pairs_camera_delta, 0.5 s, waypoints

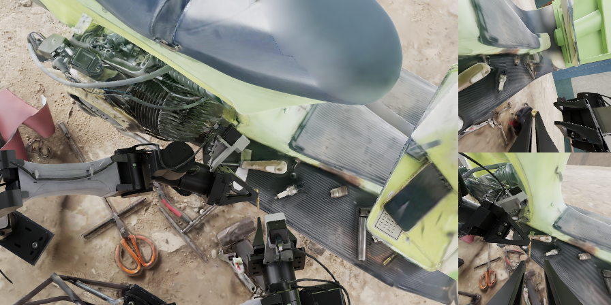R 74 130 1182, -13 -79 60, 99 -13 5, 30. L 42 79 1220, 93 29 24, 18 22 -96, 6. Camera 1593, 0 -20 -98

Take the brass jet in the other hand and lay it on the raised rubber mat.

R: position x=-1 y=-2 z=+4 rotation rx=+0.0 ry=-1.2 rz=-0.6 grip=-1 | L: position x=+1 y=-3 z=-15 rotation rx=-0.1 ry=+4.4 rz=-1.2 grip=-6
